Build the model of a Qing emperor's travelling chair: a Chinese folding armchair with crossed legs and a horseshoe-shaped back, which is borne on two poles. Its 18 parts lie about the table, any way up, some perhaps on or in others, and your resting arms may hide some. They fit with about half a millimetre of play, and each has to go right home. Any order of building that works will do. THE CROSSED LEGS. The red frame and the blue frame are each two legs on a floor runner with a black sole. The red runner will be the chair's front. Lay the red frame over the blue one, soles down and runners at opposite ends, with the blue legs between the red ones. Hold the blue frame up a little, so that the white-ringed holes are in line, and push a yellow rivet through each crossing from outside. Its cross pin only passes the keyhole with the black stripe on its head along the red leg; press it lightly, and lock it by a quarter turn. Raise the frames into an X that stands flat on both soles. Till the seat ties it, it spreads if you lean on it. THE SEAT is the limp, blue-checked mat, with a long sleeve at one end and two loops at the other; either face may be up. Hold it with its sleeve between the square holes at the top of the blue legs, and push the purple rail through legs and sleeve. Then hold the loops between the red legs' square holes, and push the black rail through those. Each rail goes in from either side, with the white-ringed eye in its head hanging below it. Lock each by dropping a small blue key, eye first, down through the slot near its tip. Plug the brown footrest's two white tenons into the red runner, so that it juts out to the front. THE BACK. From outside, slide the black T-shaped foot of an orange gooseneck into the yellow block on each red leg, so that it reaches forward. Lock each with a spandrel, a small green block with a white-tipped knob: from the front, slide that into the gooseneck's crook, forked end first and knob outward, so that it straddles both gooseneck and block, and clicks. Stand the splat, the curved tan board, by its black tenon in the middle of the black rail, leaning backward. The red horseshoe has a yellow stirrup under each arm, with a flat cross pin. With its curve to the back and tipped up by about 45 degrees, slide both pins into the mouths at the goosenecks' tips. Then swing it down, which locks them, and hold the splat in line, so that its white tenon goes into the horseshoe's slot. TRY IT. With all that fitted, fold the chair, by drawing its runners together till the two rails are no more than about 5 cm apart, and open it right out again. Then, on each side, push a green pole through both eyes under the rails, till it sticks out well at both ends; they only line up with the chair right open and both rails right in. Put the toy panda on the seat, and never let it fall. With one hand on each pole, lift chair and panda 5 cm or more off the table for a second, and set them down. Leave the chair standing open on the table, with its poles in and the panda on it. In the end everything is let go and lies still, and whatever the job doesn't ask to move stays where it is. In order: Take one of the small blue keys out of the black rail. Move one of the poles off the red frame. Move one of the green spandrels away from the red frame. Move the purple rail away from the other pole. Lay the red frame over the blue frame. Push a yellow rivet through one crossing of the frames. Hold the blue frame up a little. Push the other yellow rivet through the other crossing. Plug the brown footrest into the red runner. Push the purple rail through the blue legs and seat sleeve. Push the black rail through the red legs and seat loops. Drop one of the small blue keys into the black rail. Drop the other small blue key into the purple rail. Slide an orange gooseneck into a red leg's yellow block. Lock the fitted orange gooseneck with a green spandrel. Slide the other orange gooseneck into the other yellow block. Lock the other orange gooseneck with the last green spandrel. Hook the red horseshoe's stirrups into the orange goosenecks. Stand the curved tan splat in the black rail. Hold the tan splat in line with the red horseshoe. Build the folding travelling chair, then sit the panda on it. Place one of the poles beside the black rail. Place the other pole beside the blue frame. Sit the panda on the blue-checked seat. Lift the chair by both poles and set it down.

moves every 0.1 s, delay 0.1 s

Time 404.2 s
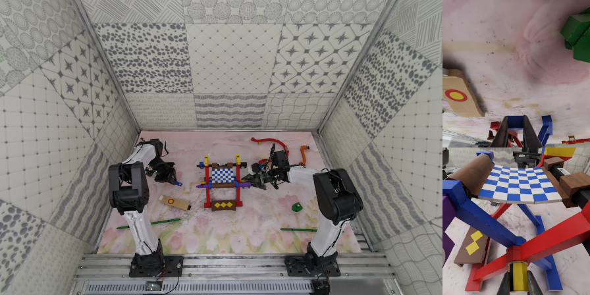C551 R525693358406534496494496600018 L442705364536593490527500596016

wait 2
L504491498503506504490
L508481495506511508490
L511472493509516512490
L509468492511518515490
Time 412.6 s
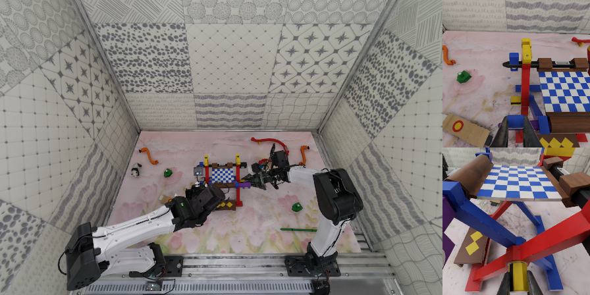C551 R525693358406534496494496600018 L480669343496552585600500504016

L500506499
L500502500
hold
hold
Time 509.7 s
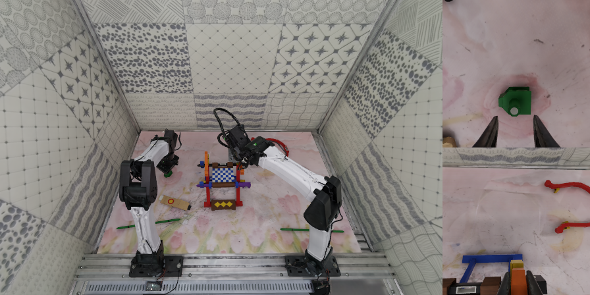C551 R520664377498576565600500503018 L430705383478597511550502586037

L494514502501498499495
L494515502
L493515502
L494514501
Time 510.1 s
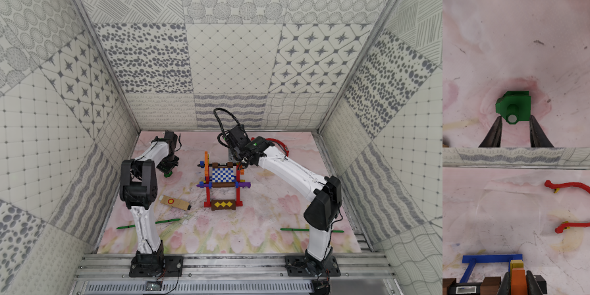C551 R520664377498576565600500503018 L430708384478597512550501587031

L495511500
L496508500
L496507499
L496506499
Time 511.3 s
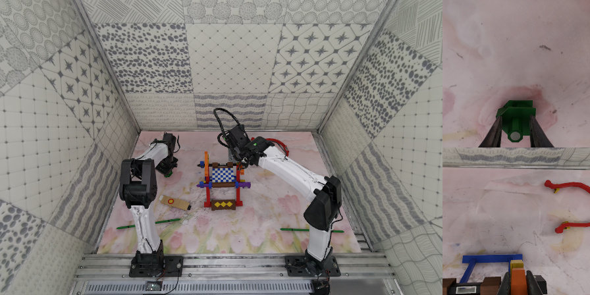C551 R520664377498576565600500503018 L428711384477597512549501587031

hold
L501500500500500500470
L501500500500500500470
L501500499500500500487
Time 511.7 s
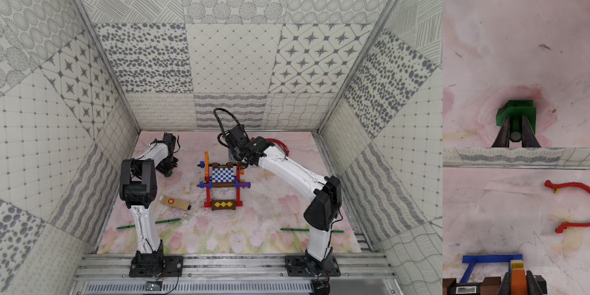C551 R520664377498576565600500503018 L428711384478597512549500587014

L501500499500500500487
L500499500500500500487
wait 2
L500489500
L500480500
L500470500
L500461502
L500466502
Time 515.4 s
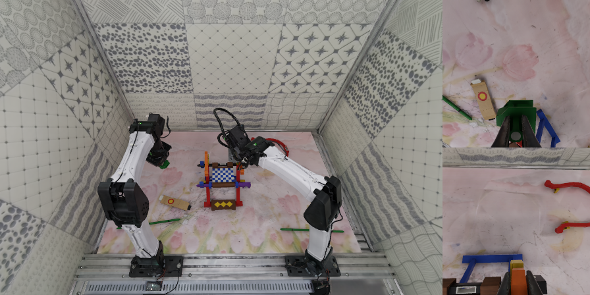C551 R520664377498576565600500503018 L434670369496599515548489587014

L517489456499502480490
L518487457500503481490
L519484458501503481490
L520485458502502480490
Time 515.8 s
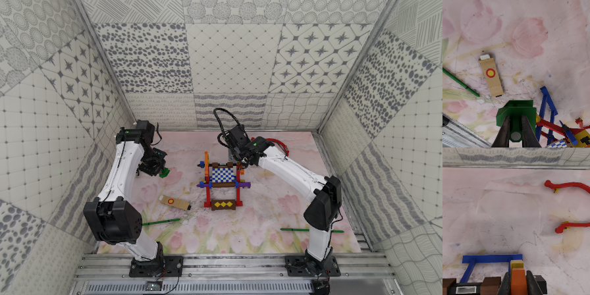C551 R520664377498576565600500503018 L437666355513598515545481587014

L519488460501502481490
L522490463500501478490
L526490467500500476490
L530494472498499473490
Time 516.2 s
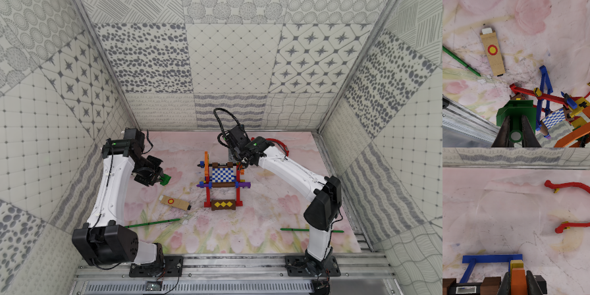C551 R520664377498576565600500503018 L441661343530594518540471587014

L533495476497498472490
L535497484496497471490
L536498489495495471490
L536499494494494471490
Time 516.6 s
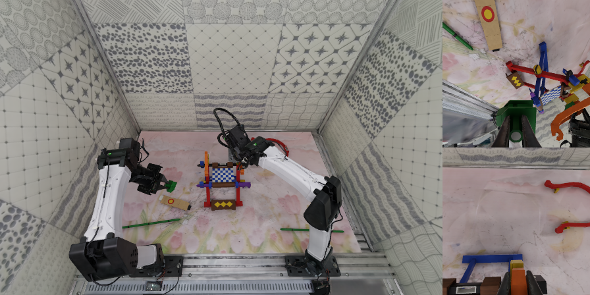C551 R520664377498576565600500503018 L449661336551585516530465589014

L535498499494492471490
L535498503494493471490
L535498505493493472490
L535498506491494472490
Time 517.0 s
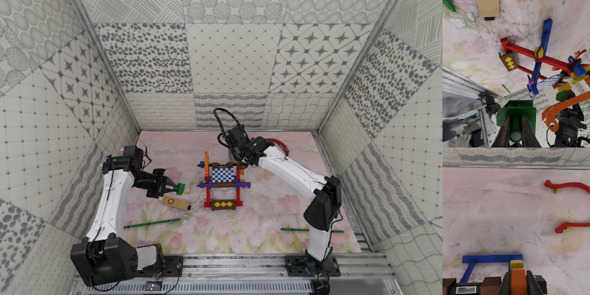C551 R520664377498576565600500503018 L457663334568572514515467593014

L535497507490495473490
L534497507488496473490
L534498507486497473490
L533500507484498473490
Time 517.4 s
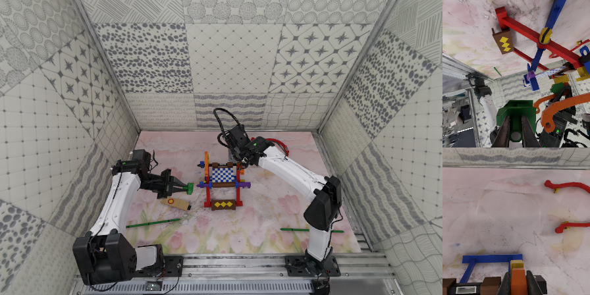C551 R520664377498576565600500503018 L465664335580559512505474596014

L532500507484499473490
L530498507484500475490
L527496507485500477490
L523495506487500480490
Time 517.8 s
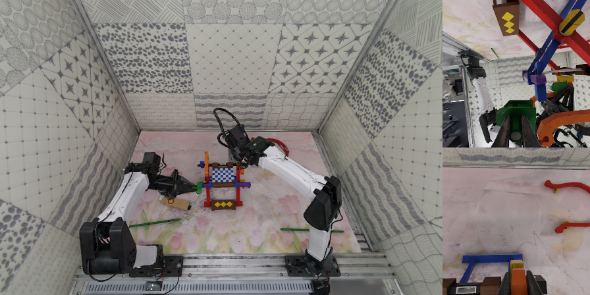C551 R520664377498576565600500503018 L474667336590543505500489599014

L516495507491500484490
L510495509494500488490
L507495510495501490490
L506496509496501492490
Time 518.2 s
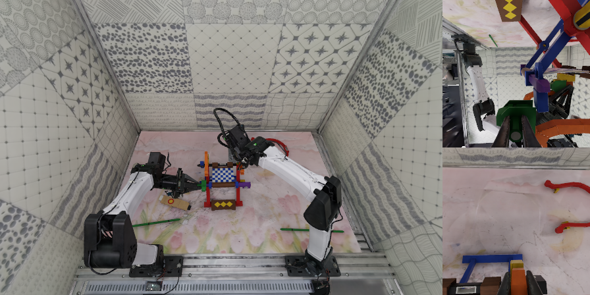C551 R520664377498576565600500503018 L479667339595531502498499600014

L505497510498501494490
L504497510498501495490
L504497507498501496490
L504497504498501496490
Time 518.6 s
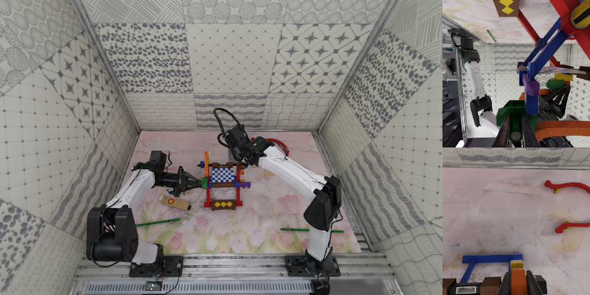C551 R520664377498576565600500503018 L480667341596528502498501600014

L503497501499501496490
L503497501499502496490
L503497500499502496490
L503497500499502496490
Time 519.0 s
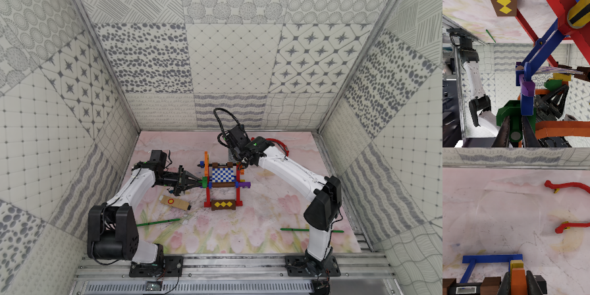C551 R520664377498576565600500503018 L480667342596528502498501600014

L503497498499501497490
L502497498499501497490
L502497498
L501498499
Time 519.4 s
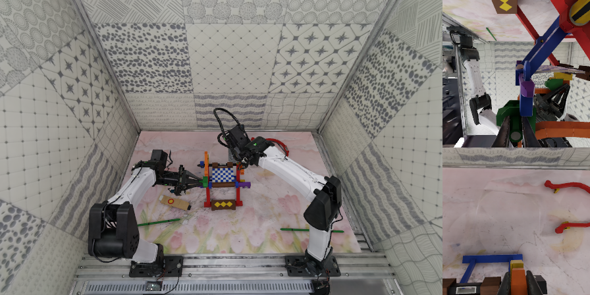C551 R520664377498576565600500503018 L480667342597526501499501600014

hold
hold
hold
hold
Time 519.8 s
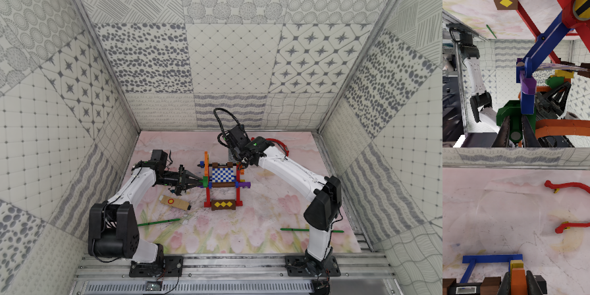C551 R520664377498576565600500503018 L480666342597524500499501600014

hold
L502502501500498501490
L505503503501495501490
L504503503502495501490
L502499504503496501490
L499497508504497501490
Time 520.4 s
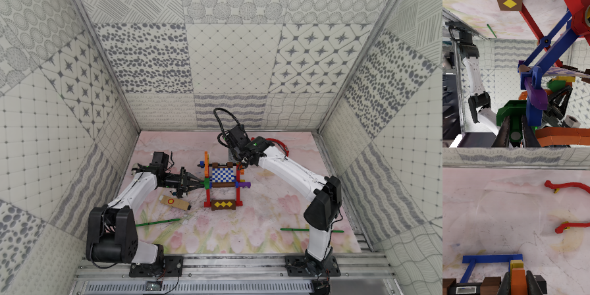C551 R520664377498576565600500503018 L482667341597524501498504600014

L499499506503498502490
L499500504503498502490
L499500503503498502490
L499500502503498502490
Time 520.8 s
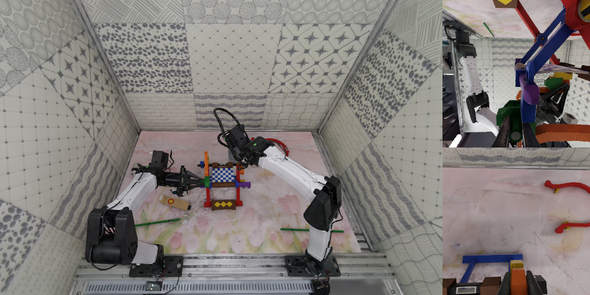C551 R520664377498576565600500503018 L482666343597523503496502600014

hold
hold
L499502500
L499502500
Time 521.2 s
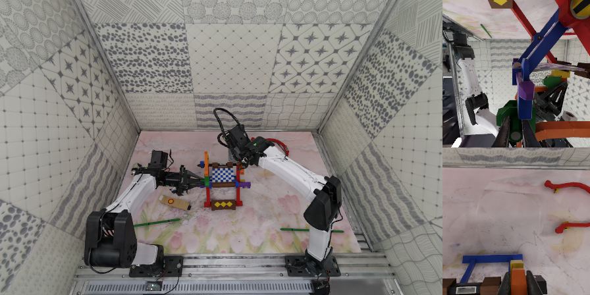C551 R520664377498576565600500503018 L482666343597524505495500600014

hold
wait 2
L499500501
L499500503
L499500504
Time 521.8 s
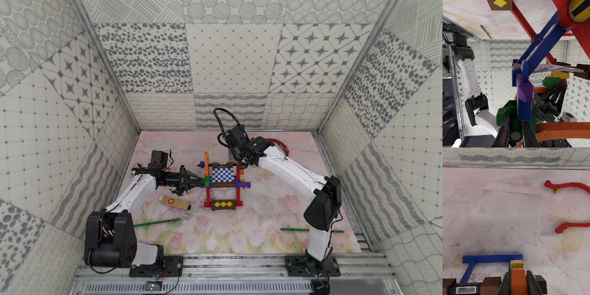C551 R520664377498576565600500503018 L482667343597525505495500600014

L499500506
L499500508
L499499511
L498498513
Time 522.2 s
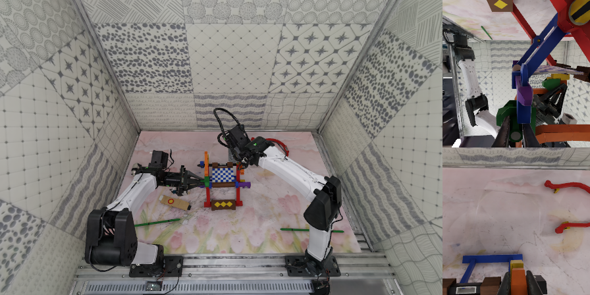C551 R520664377498576565600500503018 L482667343597525505495500600014

L498497514
L498497513
L498498509
L498498507
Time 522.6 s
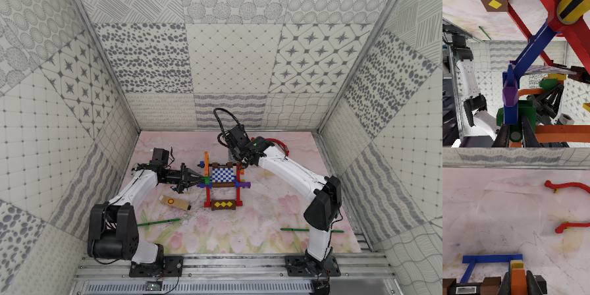C551 R520664377498576565600500503018 L482667346597525504496500600014

L497498506
L497498506
L498498506
L498497506
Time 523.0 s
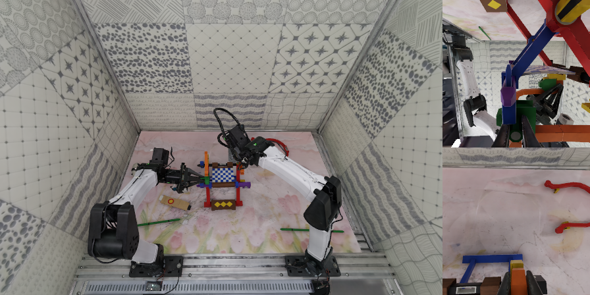C551 R520664377498576565600500503018 L482667346597525504496500600014

L499498504
L499498502
hold
hold
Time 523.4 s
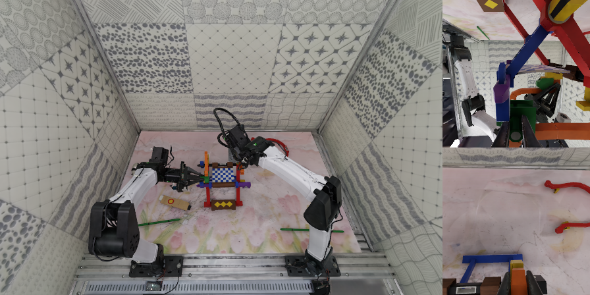C551 R520664377498576565600500503018 L481667348597525505495500600014

L500499504
L499499508
L499499511
L499499511
L500499510
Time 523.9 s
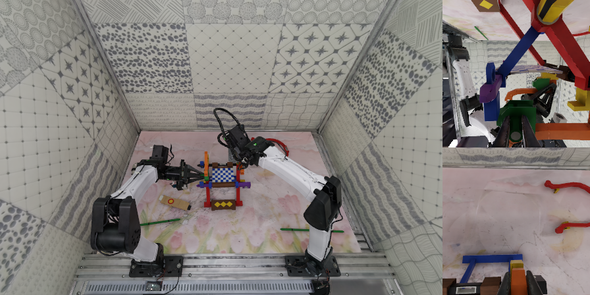C551 R520664377498576565600500503018 L481667351597525505495500600014

L500499510
L500499510499500500490
L500499511
L500499507
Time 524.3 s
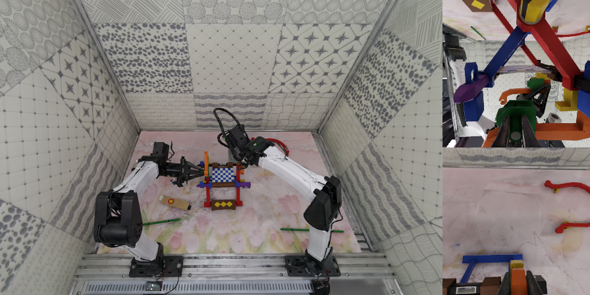C551 R520664377498576565600500503018 L481667354597525505495500600014

L499500506
L499500505
L499500506
L500500507
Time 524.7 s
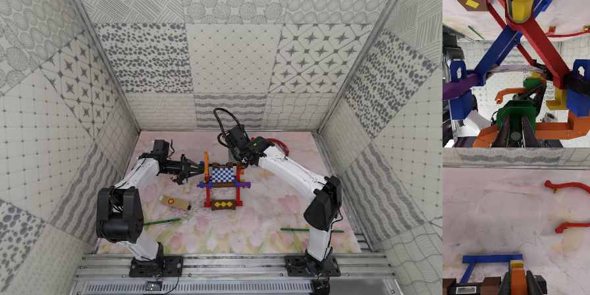C551 R520664377498576565600500503018 L481667357597526505495501600014

L500500507
L500500507
L500500504
hold
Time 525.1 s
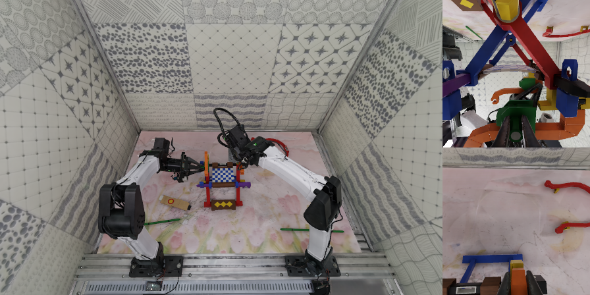C551 R520664377498576565600500503018 L481667360597526505495501600014

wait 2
L500500501
L499500502500502500490
L499499504
L499499503499503499490
